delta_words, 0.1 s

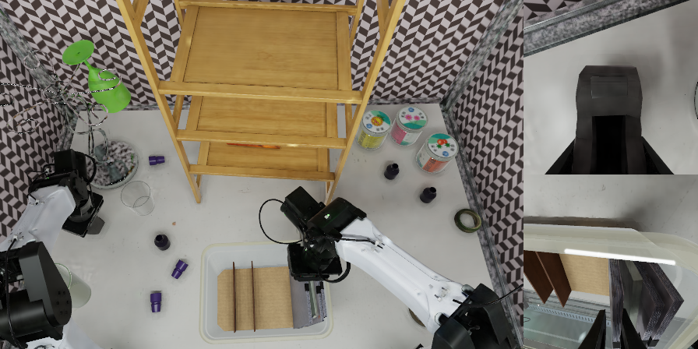R 83 823 189, -17 97 -17, 98 19 6, 14. L -448 886 341, -32 94 9, 29 0 96, 52. Camera 941, -1 88 47, 100 1 0

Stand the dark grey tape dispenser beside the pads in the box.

R right 9 up 34 near 2 tipnear 1 close 1 L right 32 up 20 near 22 cw 5 tipleft 1 close 4
